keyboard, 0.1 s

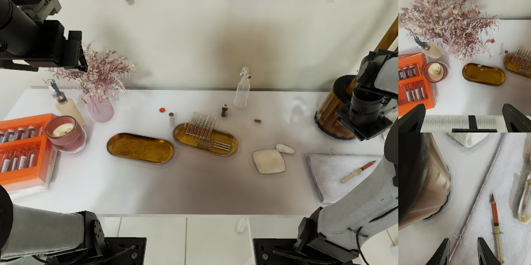R 440 472 377, 43 89 11, 37 -6 -93, 34. L -264 253 362, 0 88 47, 100 1 0, 92. Camera 573, 1 78 62, 100 -1 0

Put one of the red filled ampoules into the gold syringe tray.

R> a24 f2 w14 q4 l1 x1
